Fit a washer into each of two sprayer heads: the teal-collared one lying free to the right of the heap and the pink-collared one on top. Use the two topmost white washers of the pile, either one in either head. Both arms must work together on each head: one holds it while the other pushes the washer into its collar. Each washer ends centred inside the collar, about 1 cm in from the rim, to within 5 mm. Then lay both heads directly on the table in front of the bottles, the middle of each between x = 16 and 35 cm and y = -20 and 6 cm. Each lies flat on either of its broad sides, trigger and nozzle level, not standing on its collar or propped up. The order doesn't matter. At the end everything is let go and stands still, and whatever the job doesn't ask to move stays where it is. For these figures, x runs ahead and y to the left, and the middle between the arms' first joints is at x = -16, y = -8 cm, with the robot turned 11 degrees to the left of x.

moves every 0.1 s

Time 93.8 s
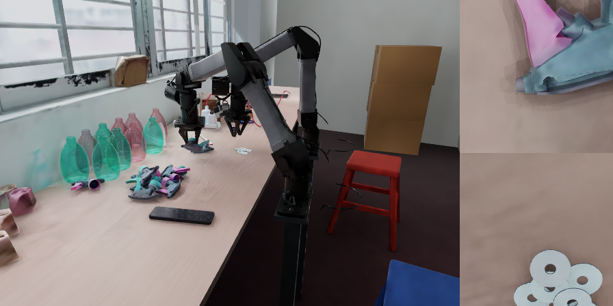C520 R508591558498600499566502575033 L467594536502598520600499497032

R509503501502500495500 L508535492494500494490
R505501500501500497500 L508535492495500494490
R502500499 L509534491495500494490
L509534492495500494490
L509533493495500494490
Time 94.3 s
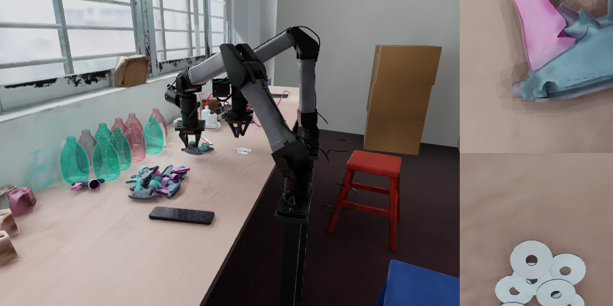C520 R511592558502600500566498575033 L467597536502598520600499497032

L508531493495500494490
L509530492495500494490
L509529491494500494490
L510528491494500494490
L509527491494500494490
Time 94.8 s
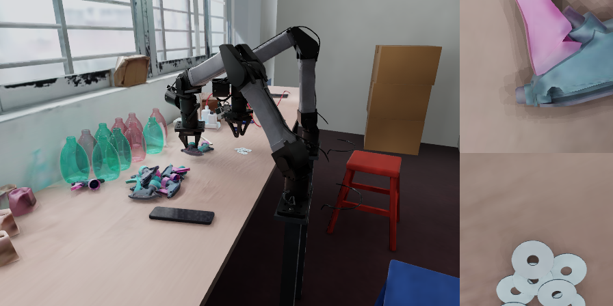C520 R510591558502600500566499575033 L467598536501598520600499497032

L509527491494500494490
L509524492495500494490
L507515494497500496490
L503504498
L503503498
L503503498
L502503498
L502502501
L502501503500501500490
L502501504500501500514
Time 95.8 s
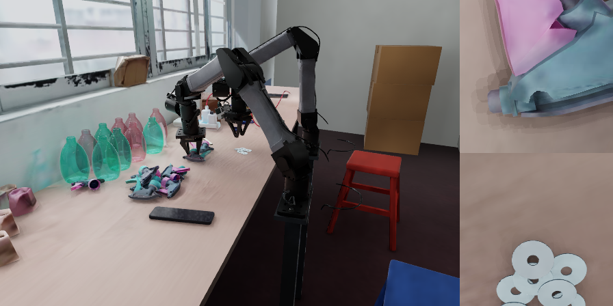C520 R510591558502600500566499575033 L468604534506598516600495497032

L501501503500501501514
L501501503500501500512
L501499503
L500497505
L500497504
R495509503 L499488505501501501505
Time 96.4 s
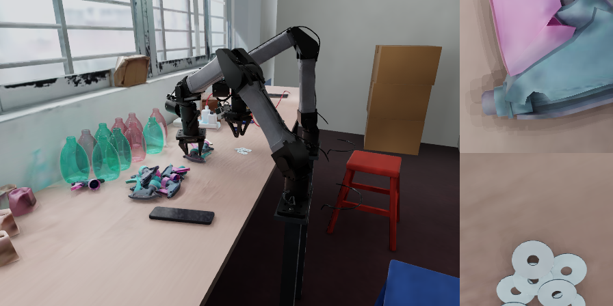C520 R510591558502600500566499575033 L469605534506599516600494497044

R491518507 L498479506501501501505
R489525509 L497469504501500501507
R489527510 L497463499
R493525508 L501459492
R498522506 L504456488
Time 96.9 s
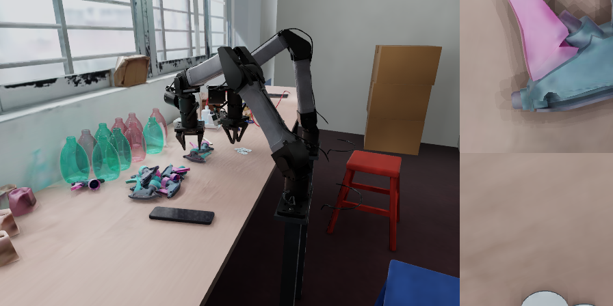C520 R507599559502600500566498575033 L467598536505598517600496497052

R502519504 L504455487
R502515504 L504458488
R503512504 L503458489
R504511504 L502459489
R505510504 L501458490
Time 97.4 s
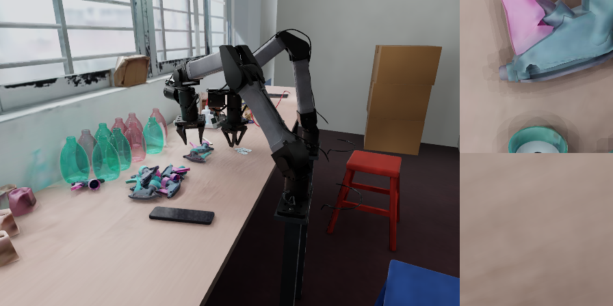C520 R506602559501600500566500575033 L468592535508599515600493497052

R506510504 L500459490502500502500
R506509504 L500459491502500503500
R506509504 L500460491503500503500
R507509504 L500461491503500503500
R507511504 L500463492503500503500
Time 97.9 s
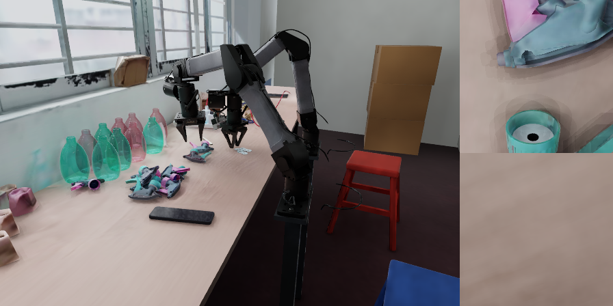C520 R506603559501600500566499575033 L469589534508599514600492497052

R506511504 L499464493503500503500
R502508502 L499466494503500504500
R500504501 L499468494503500504500
R500502501 L499469494503500503500
R501502501 L499469494503500503500
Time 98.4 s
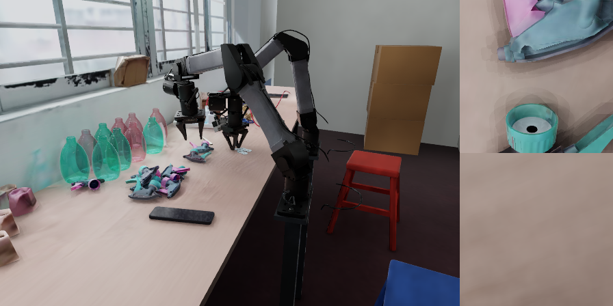C520 R507605560502600500566499575033 L469587533508599514600492497052

R502502501 L499471495503500504500
R502502501 L499478496503500503500
R502501501 L500490498
hold
L500507500
